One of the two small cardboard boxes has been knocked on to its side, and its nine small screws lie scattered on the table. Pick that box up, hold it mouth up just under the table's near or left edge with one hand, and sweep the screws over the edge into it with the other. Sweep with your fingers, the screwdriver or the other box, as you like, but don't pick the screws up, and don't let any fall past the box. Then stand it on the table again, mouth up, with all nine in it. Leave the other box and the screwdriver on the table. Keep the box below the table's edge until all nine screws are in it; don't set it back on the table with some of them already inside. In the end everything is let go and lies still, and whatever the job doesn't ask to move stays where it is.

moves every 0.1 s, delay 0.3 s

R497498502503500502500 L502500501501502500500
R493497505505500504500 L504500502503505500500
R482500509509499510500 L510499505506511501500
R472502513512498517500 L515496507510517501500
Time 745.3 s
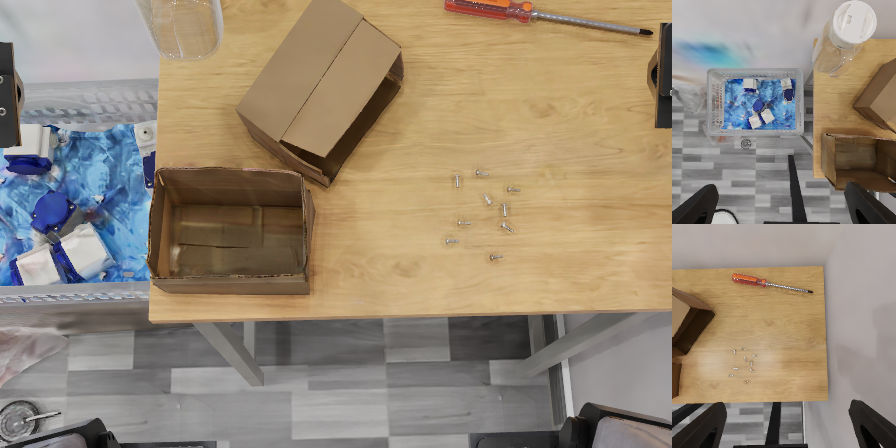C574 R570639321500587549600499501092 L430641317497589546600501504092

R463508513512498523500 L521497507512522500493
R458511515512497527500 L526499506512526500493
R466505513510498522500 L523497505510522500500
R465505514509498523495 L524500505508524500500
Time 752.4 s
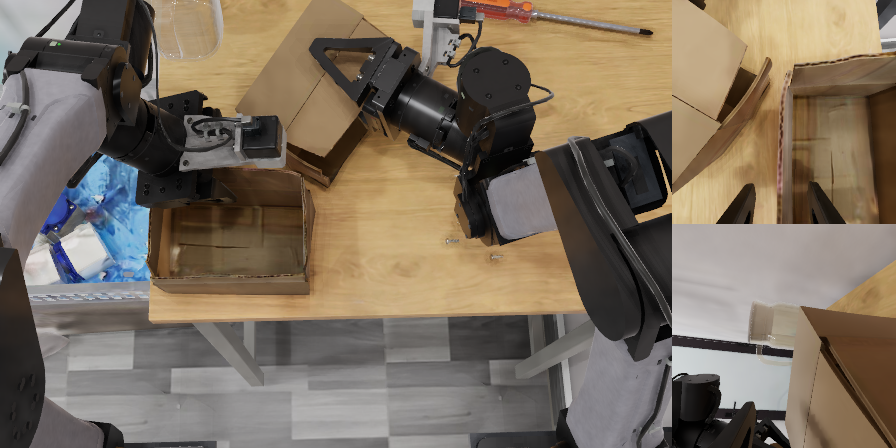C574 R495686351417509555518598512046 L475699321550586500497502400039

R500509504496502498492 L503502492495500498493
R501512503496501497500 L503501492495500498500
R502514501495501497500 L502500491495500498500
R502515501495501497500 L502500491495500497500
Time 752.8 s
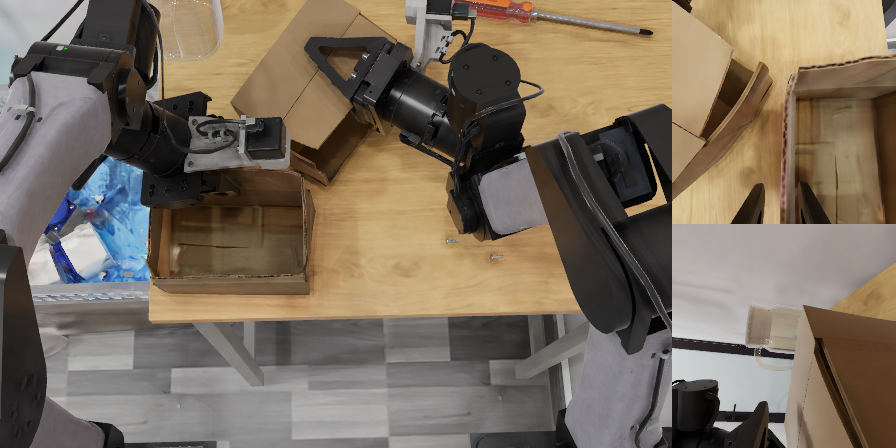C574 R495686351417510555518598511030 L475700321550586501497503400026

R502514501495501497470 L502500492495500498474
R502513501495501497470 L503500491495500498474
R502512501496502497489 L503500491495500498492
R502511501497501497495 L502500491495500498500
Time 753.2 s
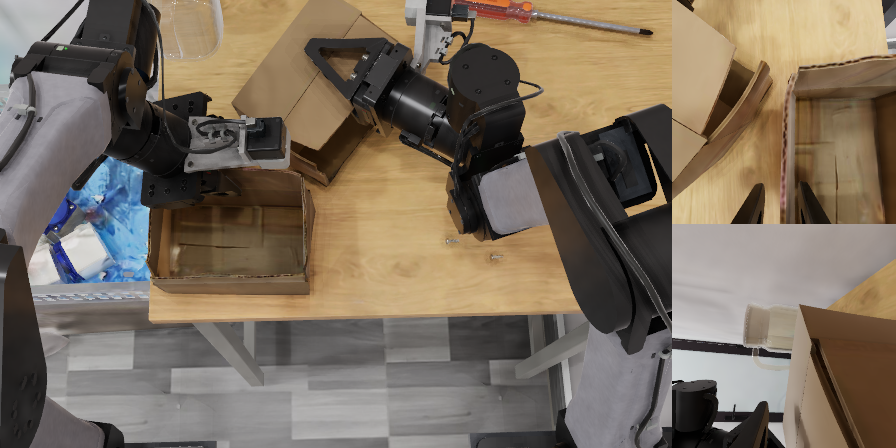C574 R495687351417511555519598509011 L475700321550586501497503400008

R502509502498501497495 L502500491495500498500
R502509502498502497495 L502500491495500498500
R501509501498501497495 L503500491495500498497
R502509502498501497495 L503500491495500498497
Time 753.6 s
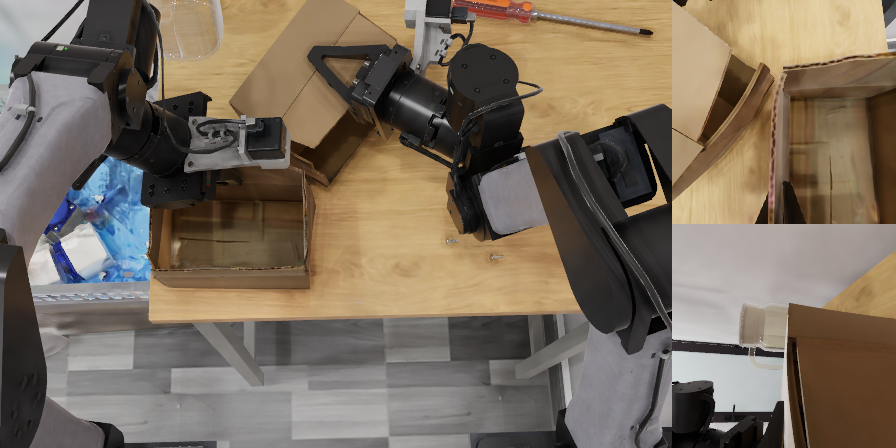C574 R495688351417512555519598508006 L475700321550586501497503400004

R502509502498502497495 L503500491495500498497
R502509502498501497495 L502500492495500498497
R502509502498501497495 L502500492495500498497
R502509502498502497495 L502500492495500498497
R501509501498501497495 L502500491495500498497
R502509502498501497495 L502500491495500498497
R502509502498502497495 L503500492495500498497
R502509502498501497495 L503500492495500498497
R502509502498501497495 L503500492495500498497
R502509502498502497495 L502500492495500498497
R501509501498501497495 L502500492495500498497
R506504500498499495495 L502500492496500498497
R511498500499497494495 L503500492496500498497
R517488497501492490495 L503500492496500498497
R524477496504488487495 L502500492496500498497
R522472496506487487495 L502500492495500498497
R521466492508484487495 L502500492496500498497
R521468486508481486495 L503500492496500498497
R517475483506482487495 L502500492496500498497
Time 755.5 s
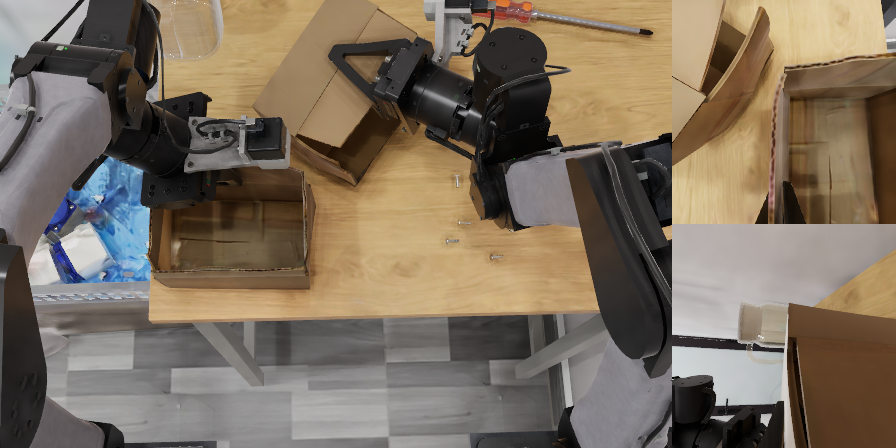C574 R503684352416519551527596510006 L475700321550586501497503400004

R517477477506481486495 L502500492495500498497
R516479469506478484495 L502500492495500498497
R514481461506476483495 L503500492496500498497
R513482455507476482495 L503500492496500498497
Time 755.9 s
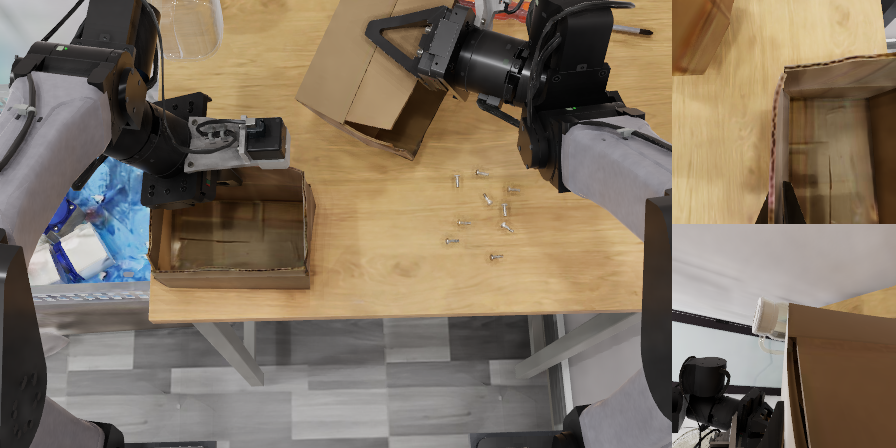C574 R510675351413525542537590523006 L475700321550586501497503400004

R507491448506476481495 L502500492496500498497
R503498444504477480495 L502500492495500498497
R500501440504476481495 L502500492496500498497
R498500439505476481495 L503500492496500498497
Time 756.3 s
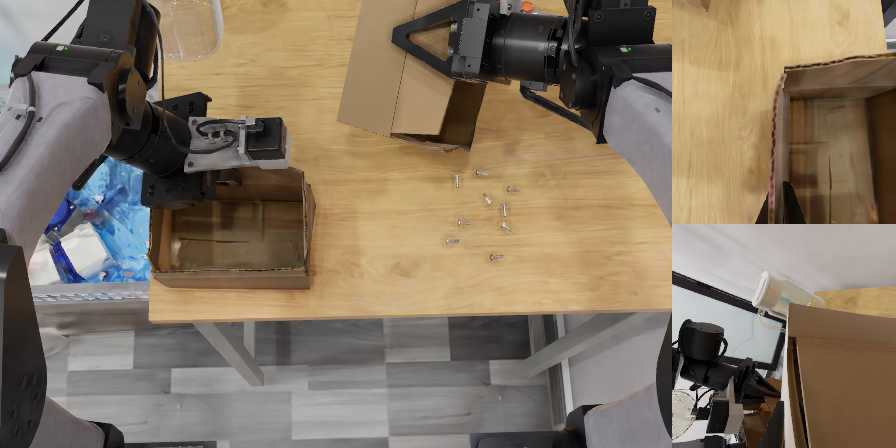C574 R515671344412539527547579540006 L475700321550586501497503400004

R497500438506476482495 L503500492496500498497
R496500437506476482495 L502500492496500498497
R499498449504482486495 L502500492496500498497
R501501449503482486495 L502500492496500498497
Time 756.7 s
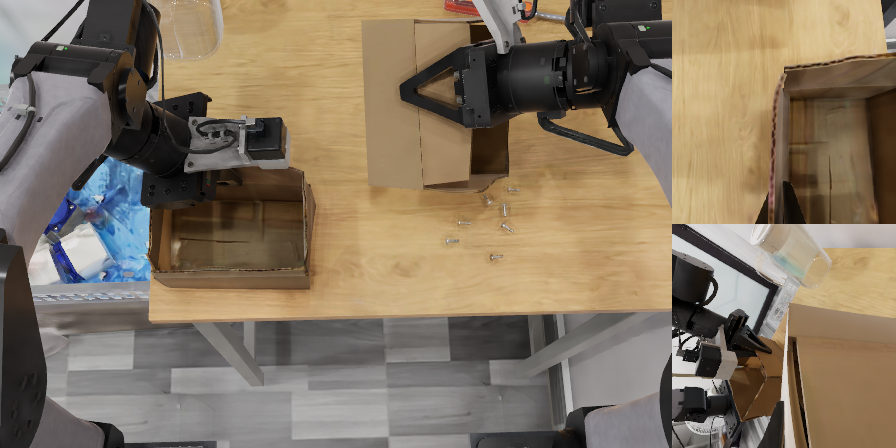C574 R515674330416553512551567554006 L475700321550586501497503400004

R502506445501482485495 L502500492496500498497
R502506450499484487495 L502500492496500498497
R502506446499483486495 L502500492496500498497
R504505444501482484495 L503500492496500498497
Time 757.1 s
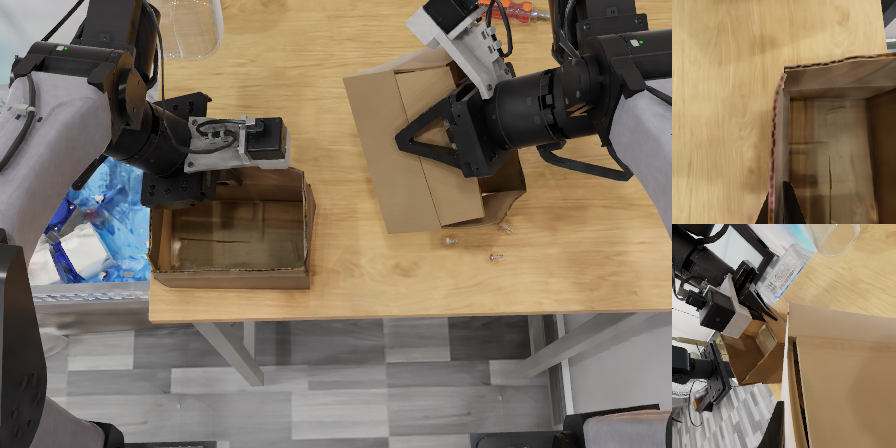C574 R515674319423564505549554569006 L475700321550586501497503400004

R504506438502479482495 L503500492496500498497
R505505436502478481495 L502500492496500498497
R508506436502479480495 L502500493496500498497
R510508436501480478495 L502500492496500498497
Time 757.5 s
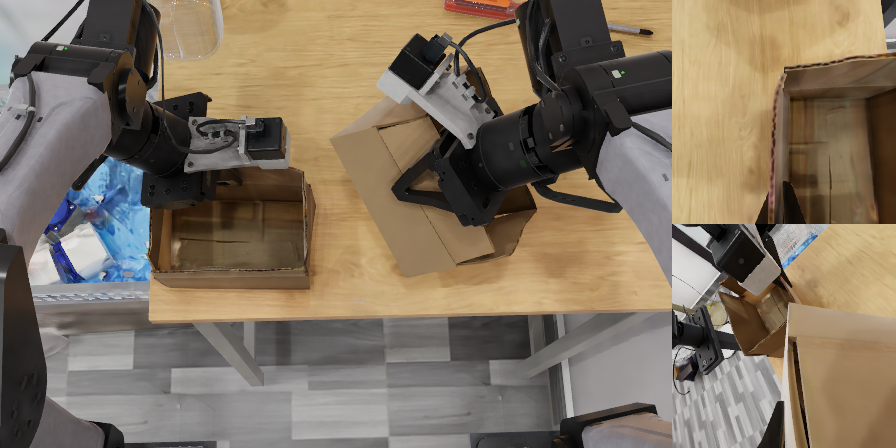C574 R514676307432574497543542580006 L476700321550586501497503400004

R512509437502481477495 L502500492496500498497
R514509439502482476495 L502500492496500498497
R516511443502483476495 L503497495495500498497
R518512447503485476495 L504494497494500498497
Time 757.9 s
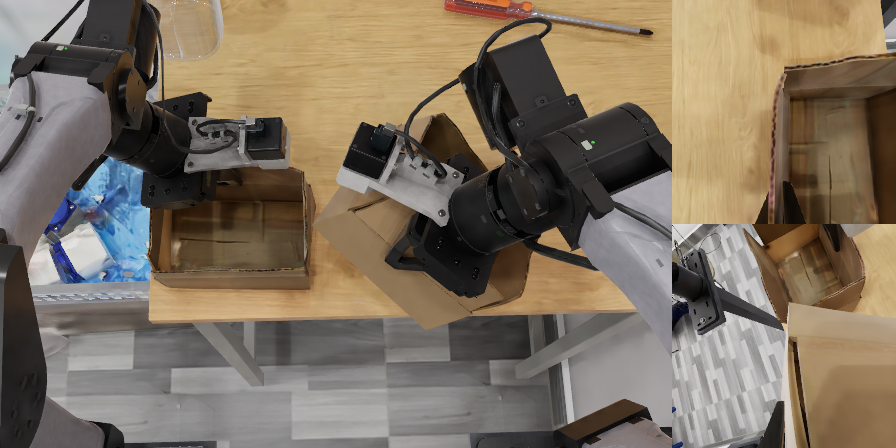C574 R512677291447584491529528592006 L476700321551586501497503400004

R517516452504486475495 L511488506493500499497
R516519456505487475495 L517482517493500499497
R511523465506489477495 L524483529497500499497
R507526474507491479495 L529486533
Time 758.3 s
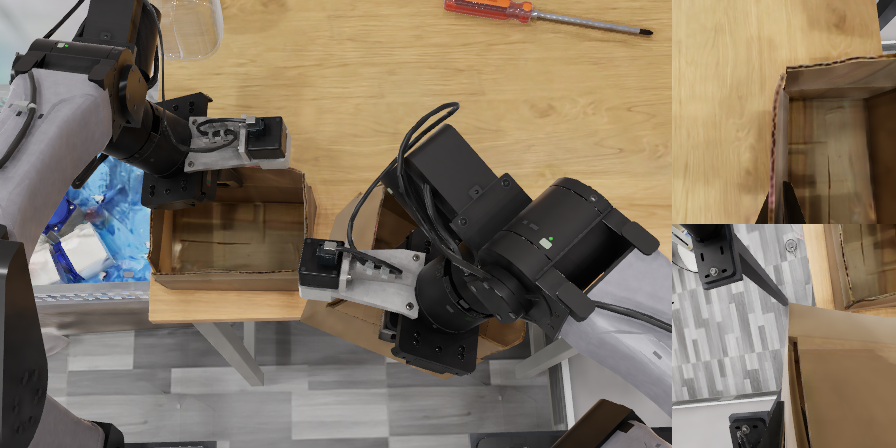C574 R511679275464593489510515598006 L476699321551586497497498400004

R504527482507493482495 L530491530500500499497
R500533488508494484495 L530493530
R497536492508495487495 L530493532
R495539493508494487495 L531492534
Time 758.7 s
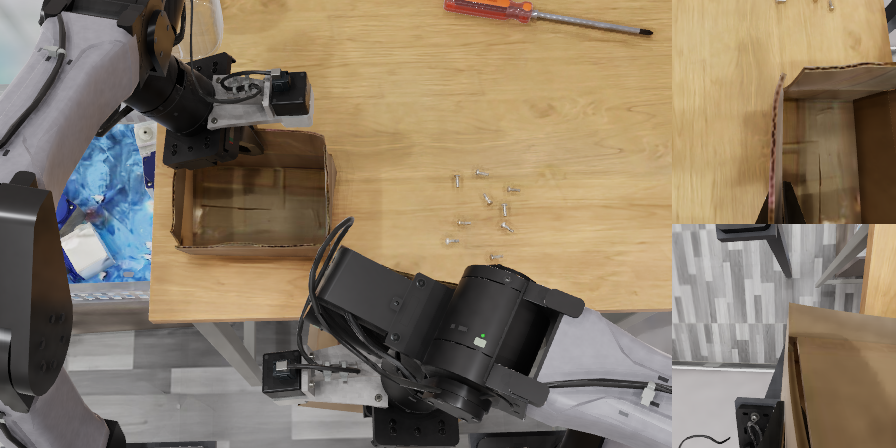C574 R510686264481598490496509599006 L482697330551586495496496400004

R497527498507497491495 L522493524
R496528501507497492495 L522493521502499500497
R496531503506497493495 L524494521
R496540501506496491495 L530494528
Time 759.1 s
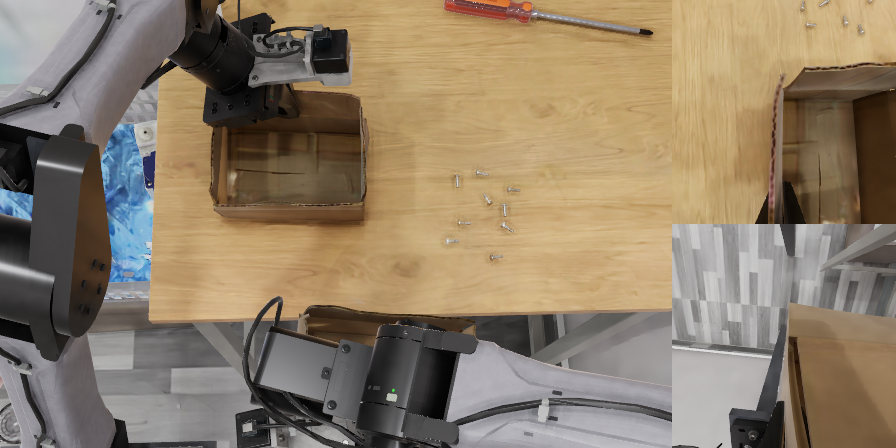C574 R507699259495600494486505599006 L492697341551586494495496400004

R499533501505497492495 L525495523
R501532502506497494495 L525496519502499501497
R503534503506497494495 L527496518503499501497
R507542503507497492495 L533496522504499501497
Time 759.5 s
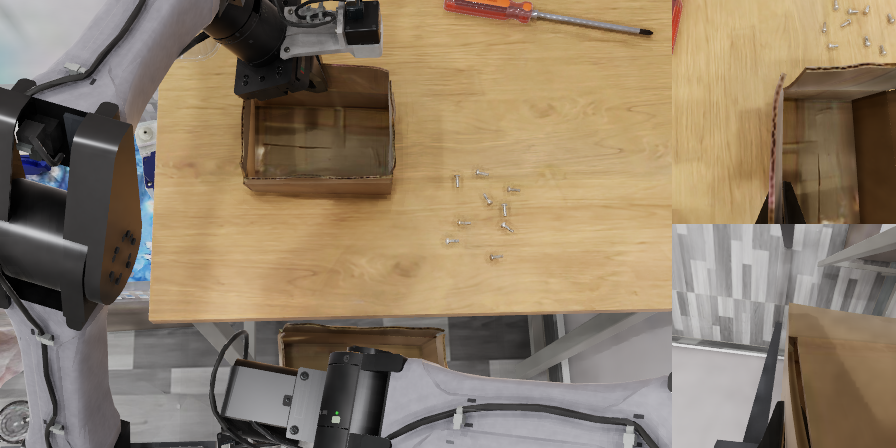C574 R503710258499600497483503598006 L499697348552585495495497400004

R508534503506498492495 L527497518504499502497
R511532504507499493495 L527498514504499502497
R513533505507499494495 L528498512504499502497
R519540505508499493495 L533498514505499502497
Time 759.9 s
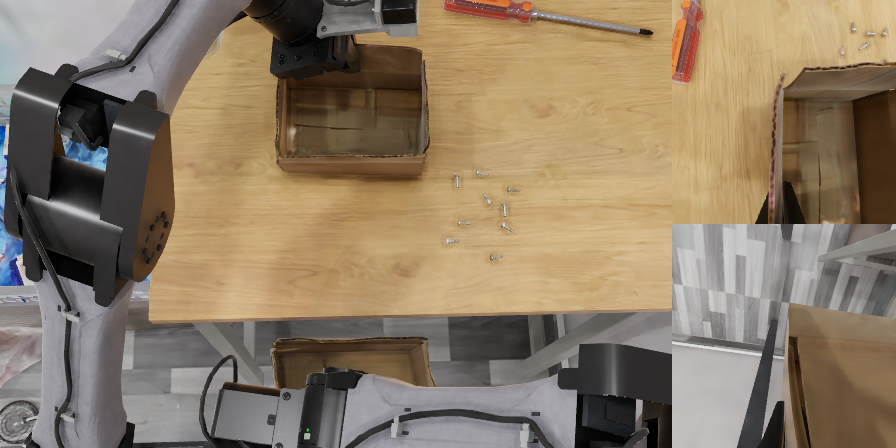C574 R503722258504600501479500598006 L508696353552585495494498400004

R519532505507500492495 L528498512505499501497
R519530508507500493495 L530499510505499501497
R519530512507499494495 L532499509506499501497
R526536514507499493495 L537499512507499501497
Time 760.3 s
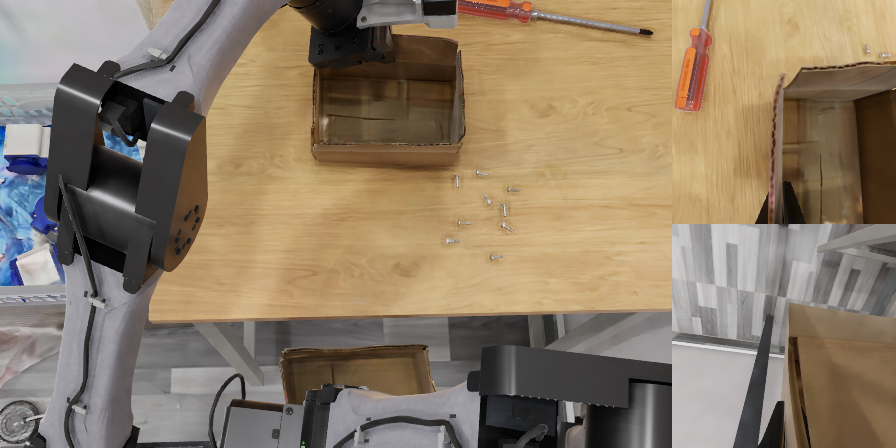C574 R506734258508600504479497598006 L517697355552585496493499400004

R532526524507499494495 L543501508507500501497
R532514533507498497495 L546502507507499501497
R524503532506497499495 L535502506506498501497
R528498527505495498495 L529503509506498500497
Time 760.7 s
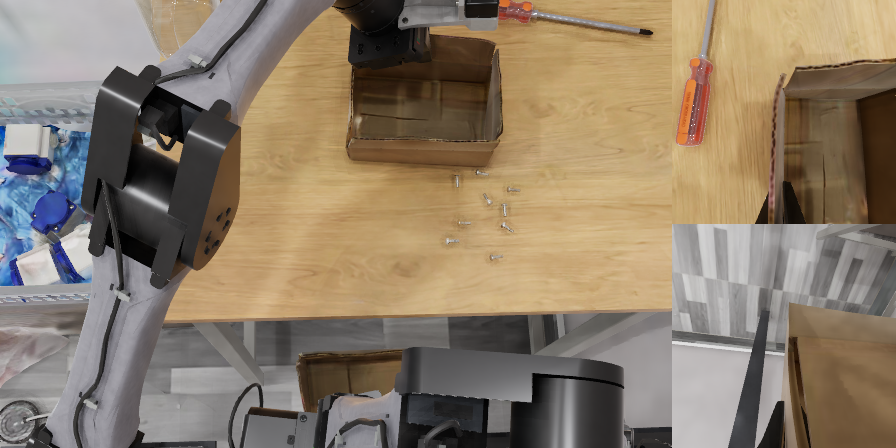C574 R511744260510599508479495598006 L527698355552586497491502400004

R530494522504494497495 L524502512507497499497
R529492517503494496495 L520501515508497498497
R529491513503495496495 L516502512507497498497
R526492508503495496495 L518502512507498498497
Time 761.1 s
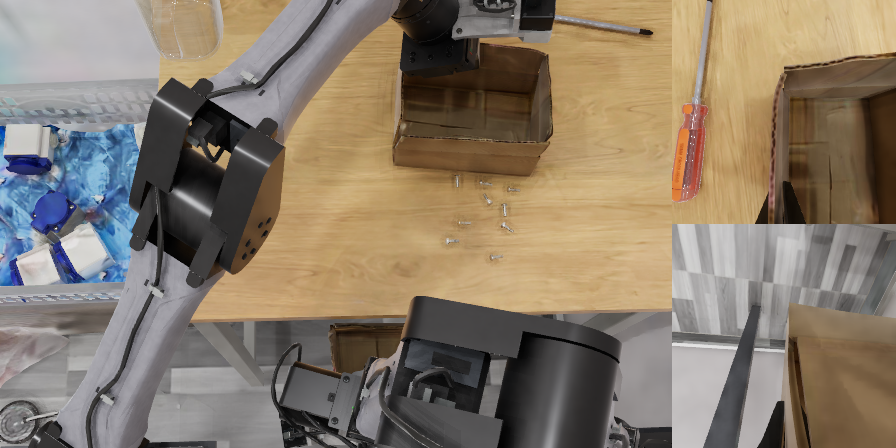C574 R519746269508599510482491598006 L537700355551586498490504401004

R528492505502495495495 L518502512508499498497
R526493505502496494495 L517503512507499498497
R519494504502496494495 L516503512507499498497
R518495503502497494495 L513503511507499498514
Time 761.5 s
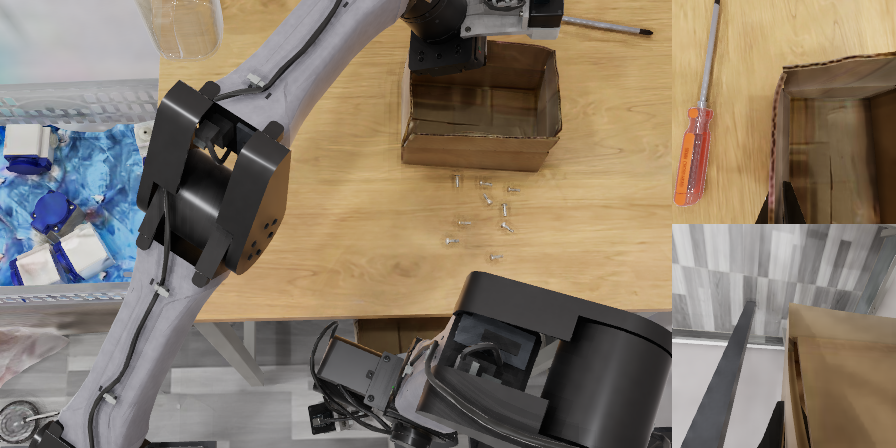C574 R525745272507599512480490598006 L539700355551586500492505400004

R518495503502497495495 L510503511506500498500
R521495503502498494495 L508504510506500498500
R519495503501498494495 L506504510505500498491
R516497499500498494495 L506503510505500498491
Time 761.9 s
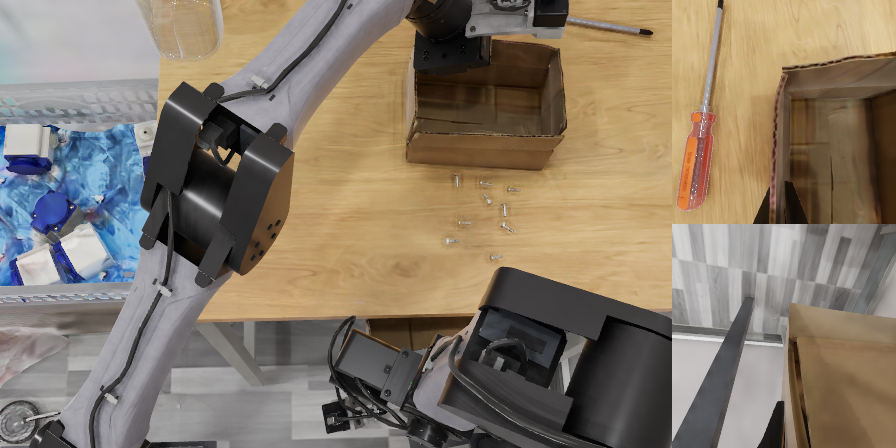C574 R528744272507599512479490597006 L540700356551586501492506400016

R514498496499498493495 L507500511506500498500
R514499494498498493495 L506501510505500499500
R514498495498498493495 L506501510505500499500
R514498495498498493495 L506501510505500498500
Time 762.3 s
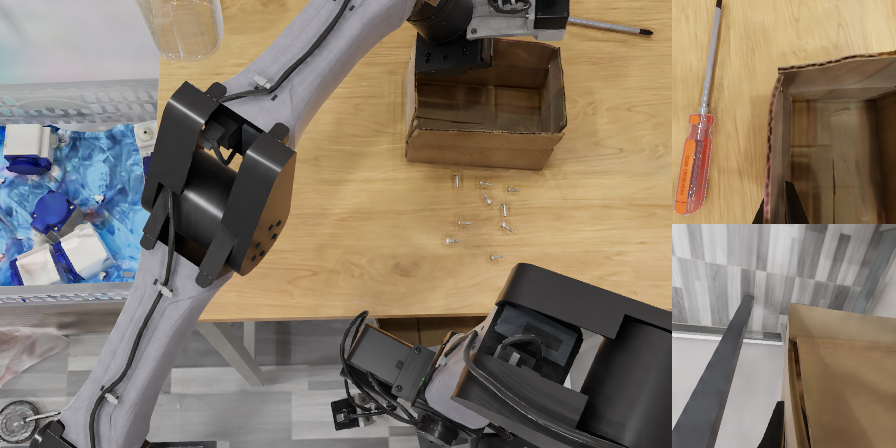C574 R530744273507599512480489597006 L540701356551586500492506400006

R514498496498499493495 L506501510505500499500
R514498495498498493495 L506501510505500499500
R514498495498498493495 L506501510505500499500
R514498495498498493495 L506501510505500499500
R514498496498498493495 L506501510505500499500
R514498496498499493495 L505501509505500499500
R514498495498499493495 L504501507504500499500
R513498495498499493495 L504501506504500499500
R513498495498499493495 L503501506504500499500
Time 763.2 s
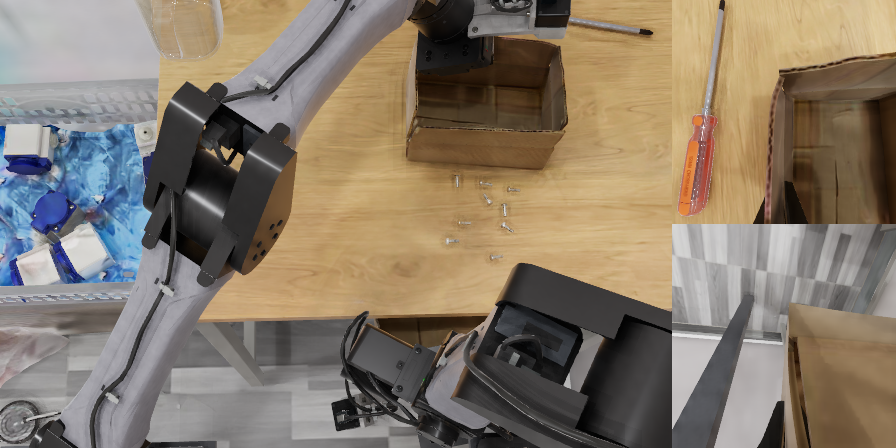C574 R530744273507599512479489597006 L540701356551586501492506401005

R514498496498499493495 L503501505503500499500
R514498495498499493495 L502502504
R514498495498499493495 L502502503
R513498495498499493495 L502502503
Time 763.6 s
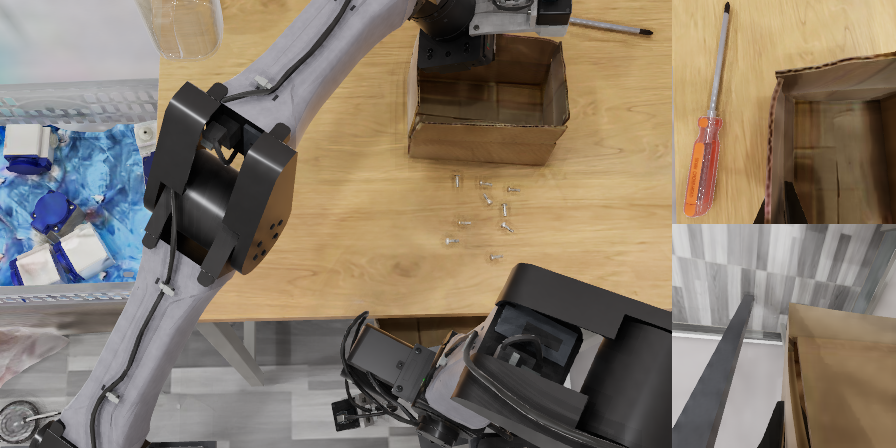C574 R530744273507599512479489597006 L541700357552585503492508401005

R514498496498499493495 L501502503
R514498496498499493495 L501502503
R513498495498499493495 L501502503
R513498495498499493495 L501502503
R514498495498499493495 L501502503
R513498496498499493495 L502502503
R514498496498499493495 L502502503
R514498495498499493495 L501502502
R513498495498499493495 L501502502
R513498495498499493495 L501502502
R514498496498499493495 L502498499503501500500
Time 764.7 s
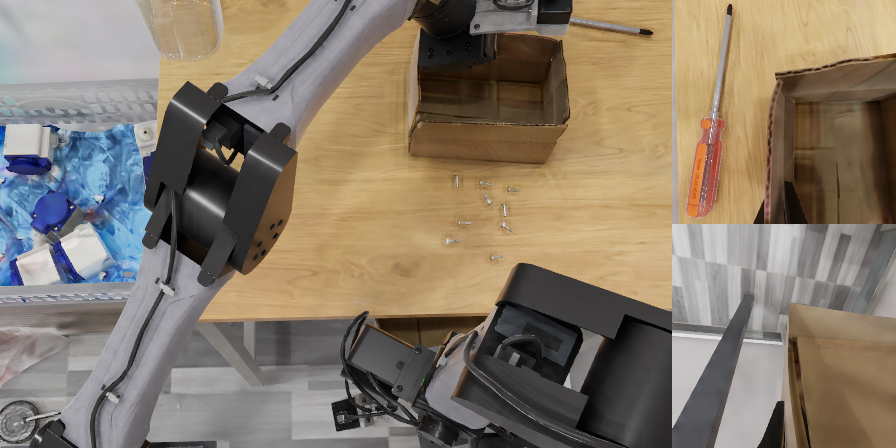C574 R530744273507599512479489597006 L541700358552585503492509401005

R514498495498499493495 L504495497503503499500
R513498495498499493495 L509494488503506498500
R513498495498499493495 L513492476503510496500
R514498496498499493495 L513493465502513497500
R514498496498499493495 L513493455500515497500
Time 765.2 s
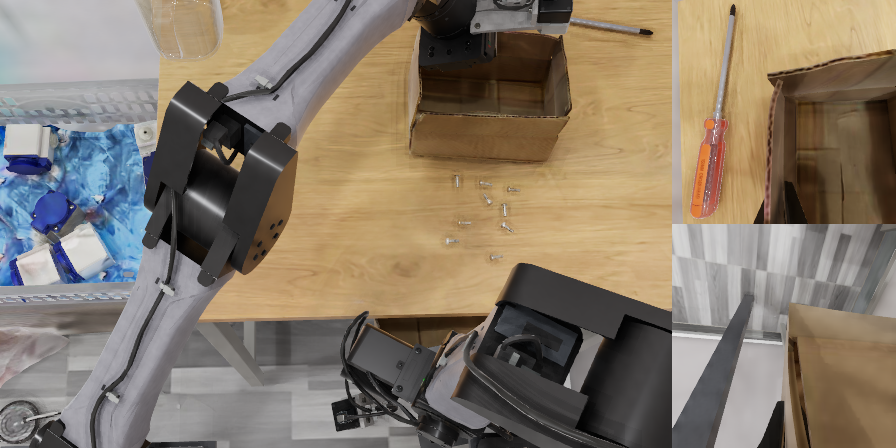C574 R530744273507599512479489597006 L541701358553585505492511401005

R513498495498499493495 L512495451498515498500
R513498495498499493495 L508495449496515498500
R513498495498499493495 L504494449495513499500
R514498496498499493495 L500495446493512500500
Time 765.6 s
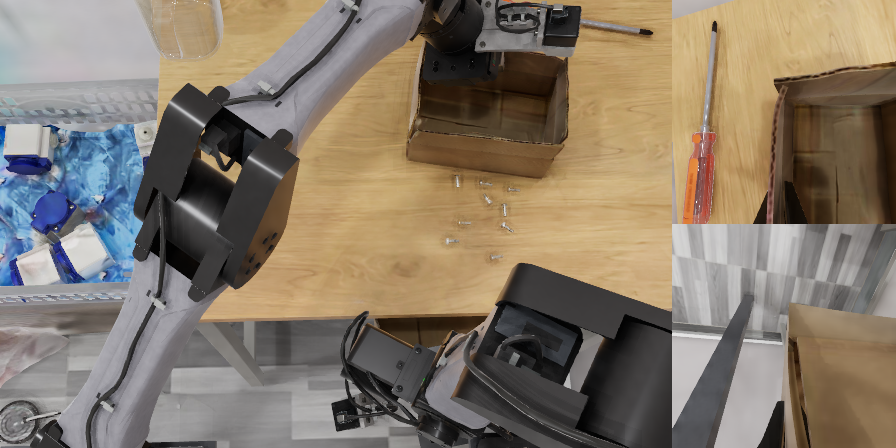C574 R530744273507599512479489597006 L544700351554584503483514403005

R513498496498499493495 L497495444490510501500
R513498495498499493495 L495495443489508501500
R514498495498499493495 L491495444488504501500
R514498495498499493495 L489495444486501502500
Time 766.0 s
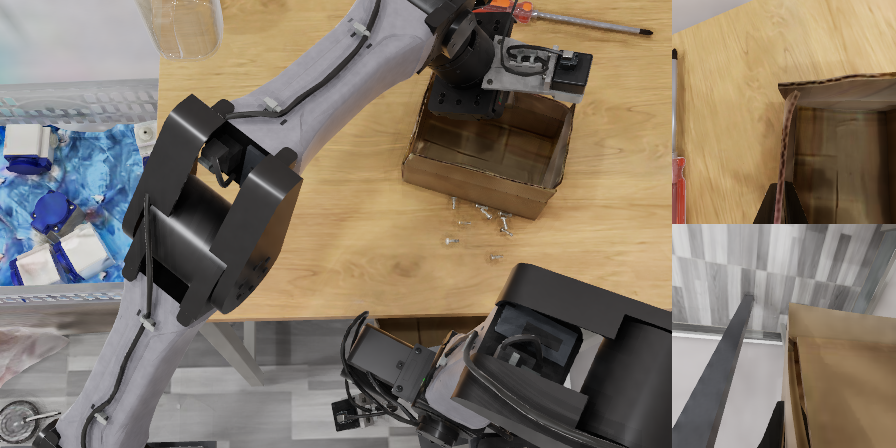C574 R530744273507599512479489597006 L545701341554584497472514405006

R514498495498499493495 L487496448488497503500
R514498496498499493495 L485497454490494503500
R514498496498499493495 L482498459492490503500
R513498495498499493495 L480499464494488504500
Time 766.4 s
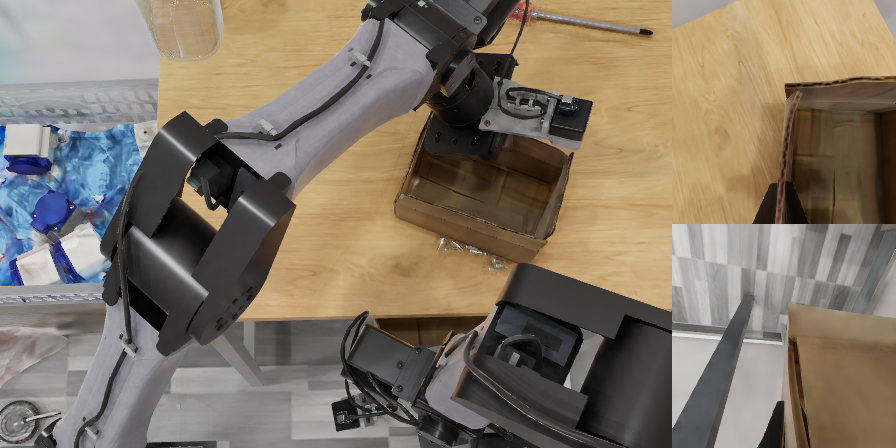C574 R530744273507599512479489597006 L544700329553584491469509405006

R513498495498499493495 L481499467495487503500
R513498495498499493495 L481499469496486503500
R514498496498499493495 L484498477496488503500
R514498496498499493495 L486498484496489503500
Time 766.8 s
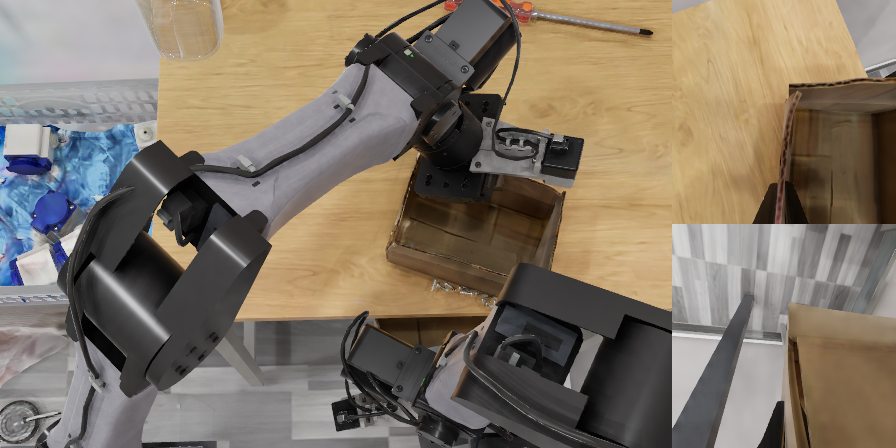C574 R530744273507599512479489597006 L540700319553584492476506403006

R513498496498499493495 L485502494494493505494
R513498495498499493495 L481506497491497507494
R513498495498499493495 L475499506490497505500
R514498495498499493495 L469492514490497504500
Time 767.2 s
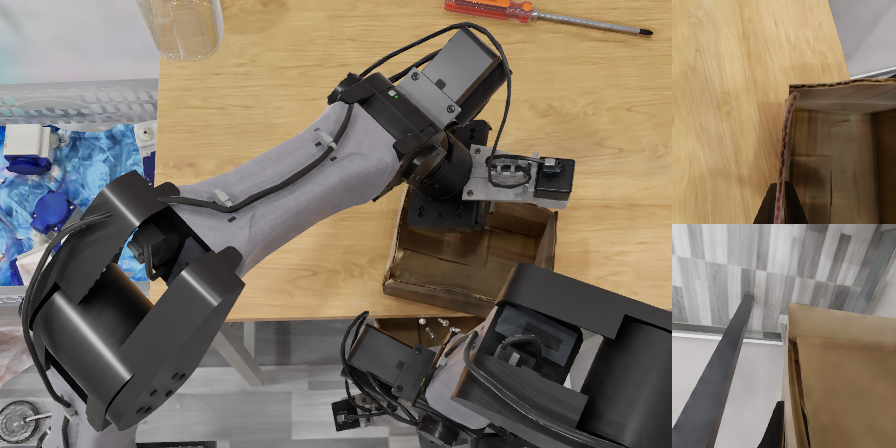C574 R530744273507599512479489597006 L539700315553584495483505402005

R514498496498499493495 L466488518492497502500
R514498496498499493495 L460485512495498501497
R513498495498499493495 L458482502496500500497
R513498495498499493495 L461481495497501499497
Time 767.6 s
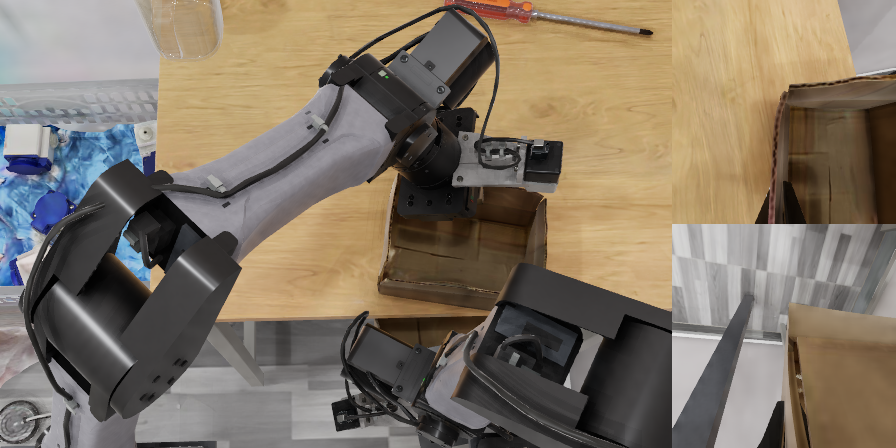C574 R530744273507599512479489597006 L532700320551586493488499401004

R513498495498499493495 L454481491498500499497
R514498496498499493495 L450480489500500498497
R514498496498499493495 L448481488500499498497
R513498496498499493495 L461481489
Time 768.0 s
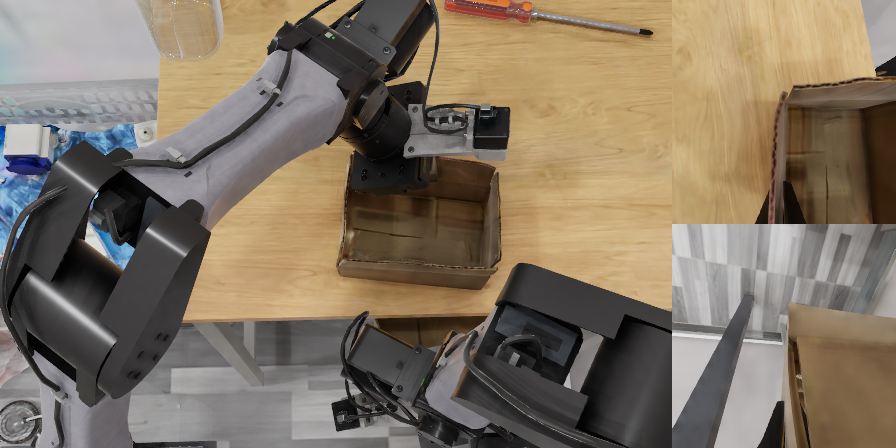C574 R530744273507599512479489597006 L521700323551586491490495401004

R513498495498499493495 L463482490501501497497
R513498495498499493495 L461483489501501496497
R514498495498499493495 L453483488500500497497
R514498495498499493495 L463482489500500497497
